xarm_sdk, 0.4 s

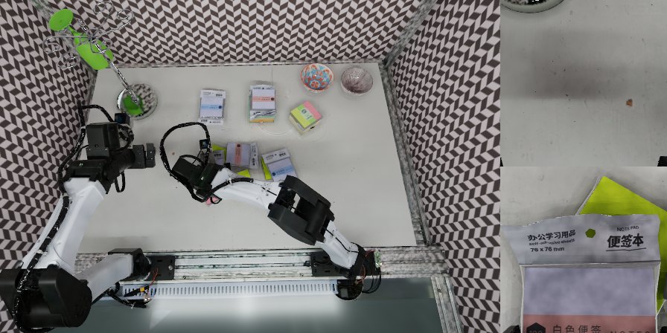R 293 97 28, 50 5 -87, 11 -99 0, 82. L 328 305 137, 56 0 -83, 0 -100 0, 94. Camera 3 -25 891, 34 0 -94, -2 -100 0
right.set_servo_cartesian([293.0, 97.0, 28.3, 179.8, -30.0, 6.6])
right.set_gripper_position(740)
left.set_servo_cartesian([327.5, 305.1, 137.3, -179.7, -34.0, -0.4])
left.set_gripper_position(846)

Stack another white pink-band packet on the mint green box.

right.set_servo_cartesian([294.3, 95.0, 57.1, 180.0, -30.1, 6.6])
right.set_gripper_position(615)
left.set_gripper_position(850)
